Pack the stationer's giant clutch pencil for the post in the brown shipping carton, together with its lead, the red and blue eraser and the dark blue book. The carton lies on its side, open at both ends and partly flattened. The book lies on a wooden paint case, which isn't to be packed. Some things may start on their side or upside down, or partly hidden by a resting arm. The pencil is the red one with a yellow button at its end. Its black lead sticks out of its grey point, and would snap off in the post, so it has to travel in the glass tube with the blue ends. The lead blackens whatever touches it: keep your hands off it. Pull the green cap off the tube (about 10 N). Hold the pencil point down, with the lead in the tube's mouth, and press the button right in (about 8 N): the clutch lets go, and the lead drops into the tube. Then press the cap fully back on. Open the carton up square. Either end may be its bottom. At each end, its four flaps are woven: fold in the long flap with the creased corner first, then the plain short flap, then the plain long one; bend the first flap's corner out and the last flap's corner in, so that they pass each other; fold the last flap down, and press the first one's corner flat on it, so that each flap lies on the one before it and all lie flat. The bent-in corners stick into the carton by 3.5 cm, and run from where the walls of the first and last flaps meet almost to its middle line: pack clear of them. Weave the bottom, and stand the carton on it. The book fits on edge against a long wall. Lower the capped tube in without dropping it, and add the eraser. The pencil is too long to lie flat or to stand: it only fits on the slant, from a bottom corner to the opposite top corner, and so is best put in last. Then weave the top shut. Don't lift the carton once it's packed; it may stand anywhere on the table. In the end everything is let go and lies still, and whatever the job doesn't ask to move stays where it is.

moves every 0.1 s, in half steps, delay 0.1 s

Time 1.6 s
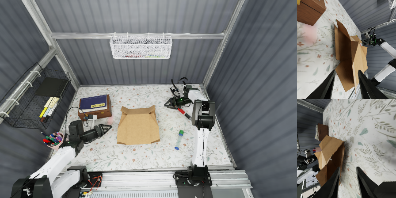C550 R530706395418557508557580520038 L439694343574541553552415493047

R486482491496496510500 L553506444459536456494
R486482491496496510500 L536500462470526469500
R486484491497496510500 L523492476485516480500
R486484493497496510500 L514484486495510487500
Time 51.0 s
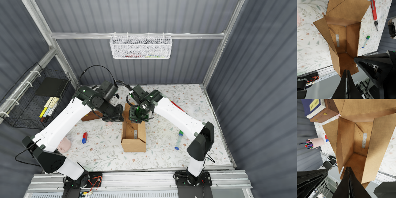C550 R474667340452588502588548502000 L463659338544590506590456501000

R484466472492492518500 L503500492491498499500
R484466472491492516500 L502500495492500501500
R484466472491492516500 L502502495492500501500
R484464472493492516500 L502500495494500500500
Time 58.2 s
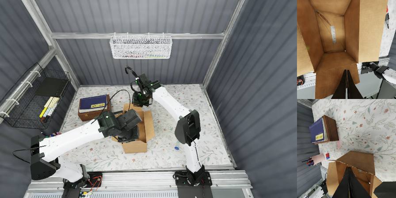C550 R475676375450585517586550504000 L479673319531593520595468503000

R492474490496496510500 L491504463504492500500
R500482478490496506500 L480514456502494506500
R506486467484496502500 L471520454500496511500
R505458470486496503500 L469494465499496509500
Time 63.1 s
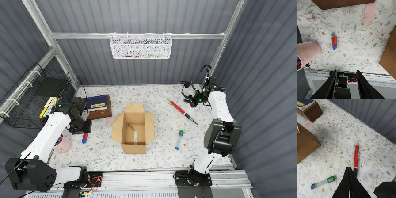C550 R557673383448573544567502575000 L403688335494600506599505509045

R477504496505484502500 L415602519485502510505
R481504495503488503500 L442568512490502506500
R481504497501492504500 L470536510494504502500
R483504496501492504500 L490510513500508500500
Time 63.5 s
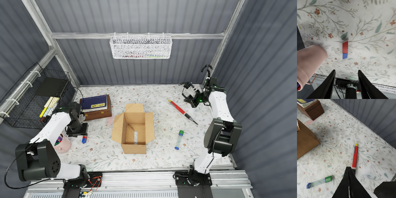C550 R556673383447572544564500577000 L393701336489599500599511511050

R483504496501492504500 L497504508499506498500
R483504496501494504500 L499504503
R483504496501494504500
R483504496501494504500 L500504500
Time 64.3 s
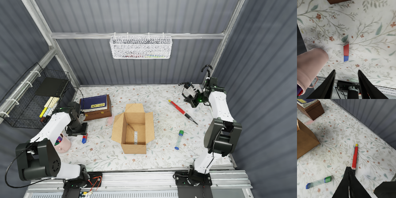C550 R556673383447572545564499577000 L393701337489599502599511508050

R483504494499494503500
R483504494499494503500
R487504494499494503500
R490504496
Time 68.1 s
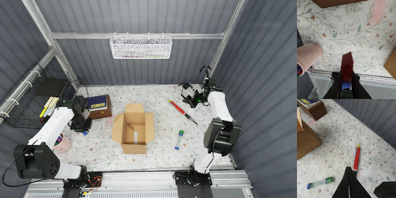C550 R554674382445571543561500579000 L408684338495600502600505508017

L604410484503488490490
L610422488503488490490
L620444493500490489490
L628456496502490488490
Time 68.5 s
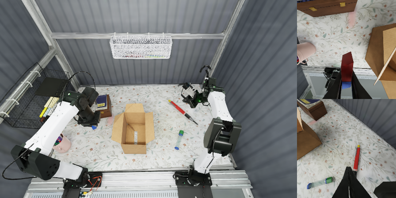C550 R554674382445571543561500579000 L425670338501600507600499507017

L632472496504490488490
L635482498504490488490
L636492499504492488490
L637498503506492487490
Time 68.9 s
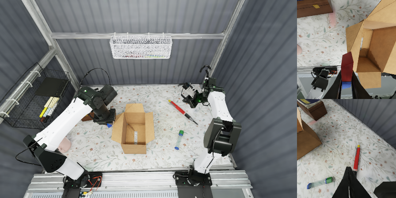C550 R554674382445571543561500579000 L450665337508599509600492503017

L644500509509496486490
L650496515512498482490
L614532515507498491490
L570568513500494500490
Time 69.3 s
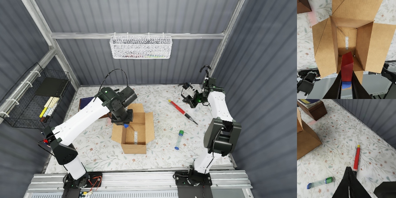C550 R554674382445571543561500579000 L473665337515598512599485499017

L527596509494492511490
L510608509491492516490
L509610512493494516490
L508608514495496515490
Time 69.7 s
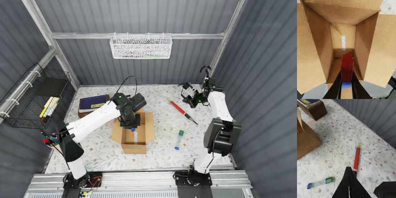C550 R554674382445571543561500579000 L476680337507600505600493501017

L506604515498496512490
L506602515500496511490
L503598514502496510490
L503594514503496507490
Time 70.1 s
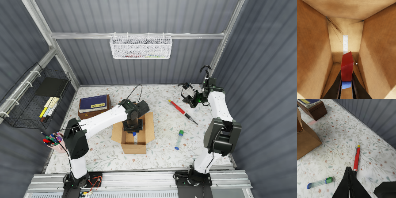C550 R554674382445571543561500579000 L476694337502600501600498502017

L501590513505498507490
L498588512507498506490
L491586506504498509490
L484588498500498511490
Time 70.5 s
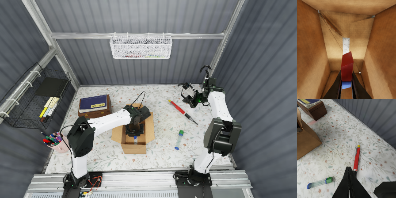C550 R554674382445571543561500579000 L476708337498600500600502502017

L486564497500498511490
L489540500503498507490
L493518505504498505490
L493512503504498505490
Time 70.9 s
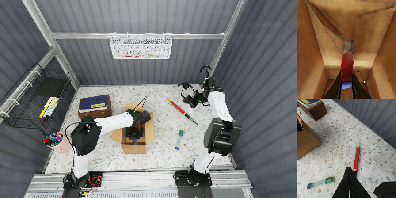C550 R554674382445571543561500579000 L475715337496600499600504502017

L489512500504498505490
L489512500502498506490
L488512498502498506490
L488510498502498506490
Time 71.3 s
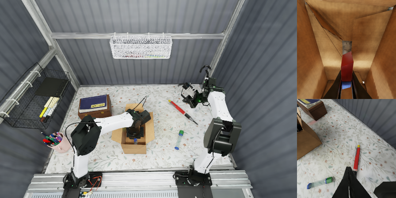C550 R554674382445571543561500579000 L476715337497600499600503502017

L488510498502498506490
L488510498502498506490
L488510498502498506490
L488510498502498506490
L488510498502498506490
L493506499
L497504499
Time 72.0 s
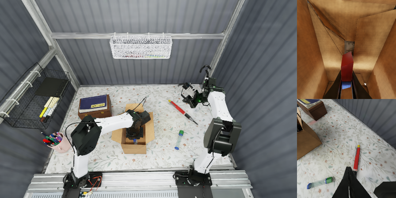C550 R554674382445571543561500579000 L475716337495600500600505503017

hold
hold
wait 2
L496502506508498503490
L492502512514498503490
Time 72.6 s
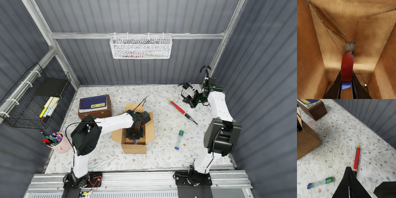C550 R554674382445571543561500579000 L474716337494600501600506503017

L490502519519496503490
L492498518518498501490
L493490516515498500490
L490490508513500501490
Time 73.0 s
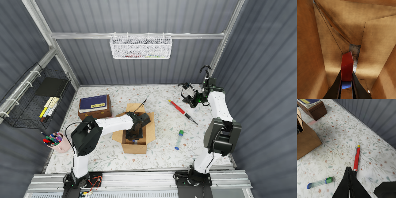C550 R554674382445571543561500579000 L473719338491599506600508505017

L486492503512500502490
L488492503510500503490
L490492502507500501490
L493492503
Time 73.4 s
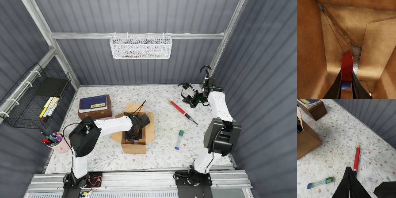C550 R554674382445571543561500579000 L472719339491599510600509505017

L493492503
L492492501
L493492503
L493492503
L493492503
L493492503
L492492501
L493492503
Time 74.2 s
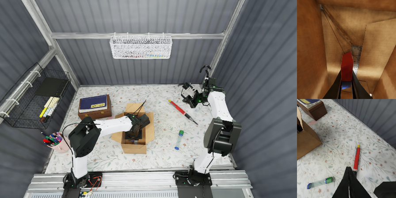C550 R554674382445571543561500579000 L471719339491599511599509505017

L496492501
L498492501
L498492501
L498492501
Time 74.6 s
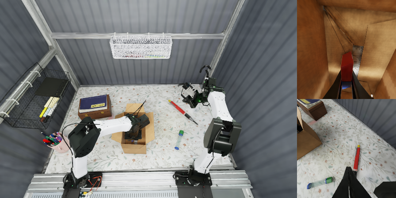C550 R554674382445571543561500579000 L471718339490599512599510505017

L498492501
L498492501
L500492500
L500494500
L501494502
L501496502
L502496499
L502496499
L502496499
L501496502
L501496502
L493496494497498503514
L487496488494498507513
L491472482491500506511
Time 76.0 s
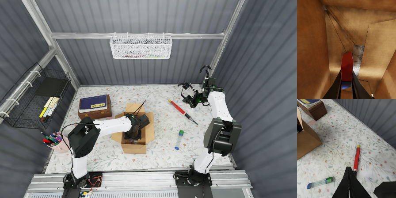C550 R554674382445571543561500579000 L470718338489599511599511505029

L496450480491500504500
L509424479488502496500
L519408477484504491500
L525398481481504486500
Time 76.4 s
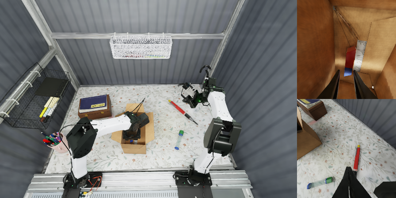C550 R554674382445571543561500579000 L470710337488599508599512505029

L527394487479504485500
L519384488486504482500
L510374487492504480500
L499368487498506479500
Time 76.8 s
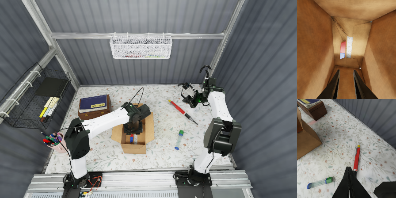C550 R554674382445571543561500579000 L474694337496600505600504504029

L498358490506508476500
L494364511514510475500
L489374530518512475500
L468422549516508485504
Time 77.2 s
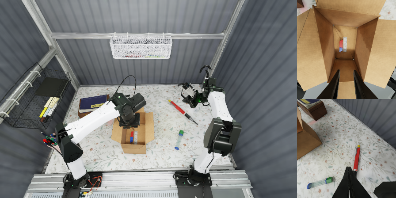C550 R554674382445571543561500579000 L474670339511598514599489502029

L455464559511506496500
L445494561507504501500
L464500545505506502500
L464500549507506501500
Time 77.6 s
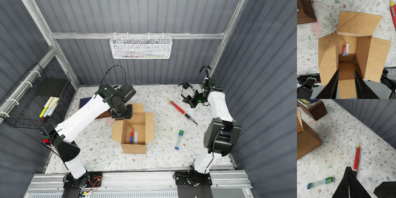C550 R554674382445571543561500579000 L464665348511598518599488504032

L460498555510506503500
L451498567512504502500
L463498558511504500500
L466498559513506499507
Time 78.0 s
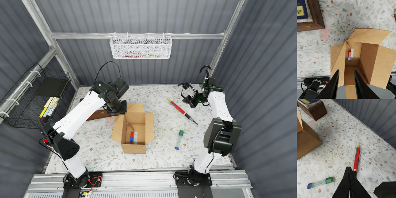C550 R554674382445571543561500579000 L457665354508598520599490505032

L465498564513506501507
L454498574513504501500
L465498564513504499500
L467500569513504501500
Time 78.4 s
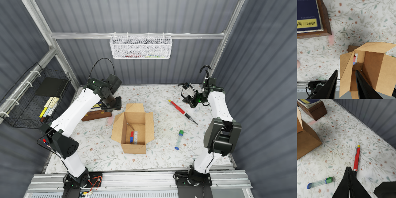C550 R554674382445571543561500579000 L448665361506597524599492507039

L468502575515506500500
L460502587515504500500
L469504577513502501500
L470506581513504501507
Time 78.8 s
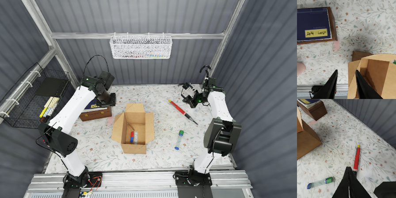C550 R554674382445571543561500579000 L440665368504596528599493509039

L468510582515504500507
L459510592517504500500
L467508580515502500500
L468510582515504500500
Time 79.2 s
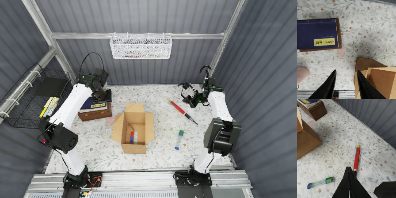C550 R554674382445571543561500579000 L430666378501595533599495512045

L467512584516504502500
L456516595518504501500
L464514581515502500500
L463516584518502501506
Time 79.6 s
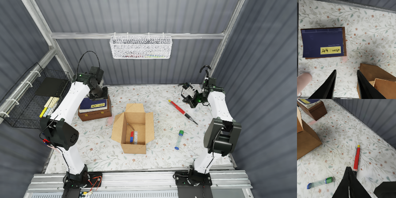C550 R554674382445571543561500579000 L424668385499593536599496513045

L463516586518504501506
L454522596520502503500
L463520584516502502500
L462524582516502502500
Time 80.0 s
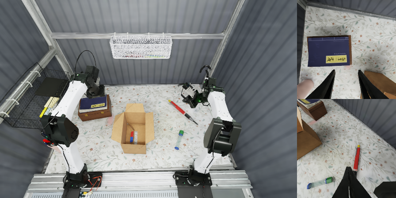C550 R554674382445571543561500579000 L415672394496592540599497516051

L461526585516504502500
L453532592519504503500
L463526580516504502500
L463530580516504502506
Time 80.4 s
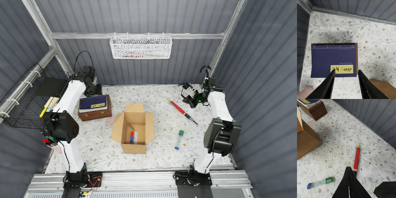C550 R554674382445571543561500579000 L408676401493590542598499518051

L462530582518504501506
L455534587518502501500
L462530578515502500500
L467526569513504501500
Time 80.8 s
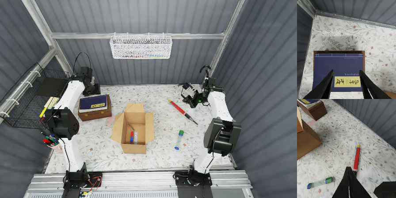C550 R554674382445571543561500579000 L401682408491589544598500520056

L478520563513504501500
L481520559513504499500
L479522556511504500500
L480522551510504498500
